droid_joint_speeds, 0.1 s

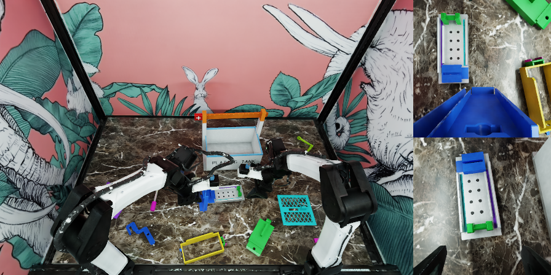R joints 13 106 63 -38 -36 -73, 314 -130 55, -1 60 -80, 100 -2 -3, 88. L joints -35 89 60 -44 21 46, 231 66 113, 0 -46 -89, -99 -10 5, 7. Camera -136 48 887, 64 -1 -76, 0 -100 1

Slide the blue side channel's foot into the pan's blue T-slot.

[-0.02, 0.15, 0.01, 0.04, -0.19, -0.24, 0.05, 0.00, -0.01, 0.00, 0.00, -0.02, -0.02, 1.00]
